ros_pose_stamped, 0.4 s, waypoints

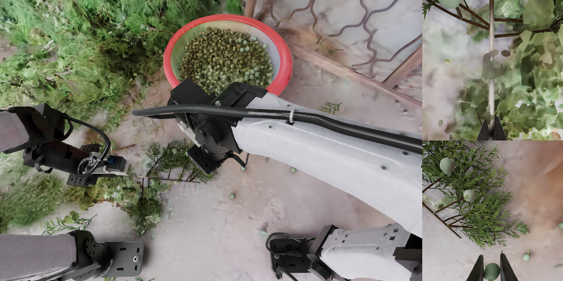R 220 -11 92, 10 9 -99, 69 -73 0, 15. L 200 253 23, -6 -42 -90, -99 11 2, 3. Camera 57 -3 571, 40 -2 -92, -2 -100 2
right_pose: {position: {x: 0.2197, y: -0.0110, z: 0.0923}, orientation: {x: -0.927, y: -0.369, z: -0.061, w: 0.024}}
right_gripper: {position: 0.0147}
left_pose: {position: {x: 0.2003, y: 0.2527, z: 0.0234}, orientation: {x: 0.653, y: -0.725, z: 0.139, w: 0.168}}
left_gripper: {position: 0.0031}

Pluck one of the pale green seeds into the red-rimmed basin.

right_pose: {position: {x: 0.2239, y: -0.0095, z: 0.1079}, orientation: {x: -0.928, y: -0.365, z: -0.075, w: 0.026}}
right_gripper: {position: 0.0114}
left_gripper: {position: 0.0000}
